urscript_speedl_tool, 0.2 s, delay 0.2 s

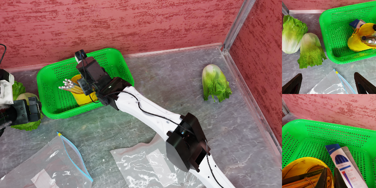R -205 605 456, -50 54 68, 81 0 59, 13. L -360 526 276, -10 77 63, 99 -1 16, 93. Camera 750, 0 85 53, 100 0 0

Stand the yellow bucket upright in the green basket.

speedl(in_tool([-0.014, -0.001, 0.008, 0.03, -0.01, 0.00]), a=5) # right
rq_move(255) # right
speedl(in_tool([0.000, 0.000, 0.000, 0.00, 0.00, 0.00]), a=5) # left
rq_move(1) # left
